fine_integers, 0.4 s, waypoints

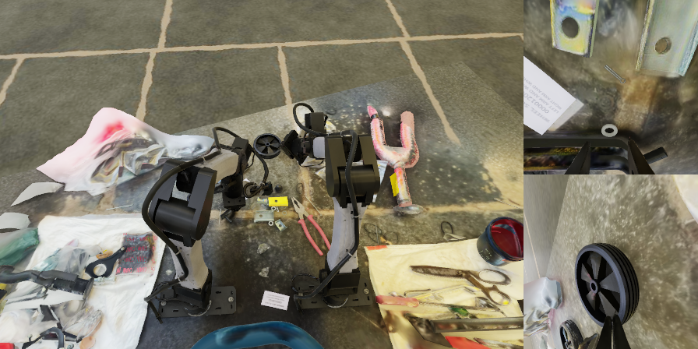R 484 -85 46, 53 52 -67, -32 -62 -72, 0. L 280 78 32, -1 1 -100, -100 -7 1, 30. Camera -175 20 897, 54 -3 -84, -6 -100 0
48359,-8514,4622,-22685,6733,-5114,0,28036,7814,3159,22975,-21358,-236,2954

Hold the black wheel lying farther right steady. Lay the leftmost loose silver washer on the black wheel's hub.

48297,-8617,3474,-22711,6781,-5124,0,27954,7955,2228,23000,-21310,-282,2829
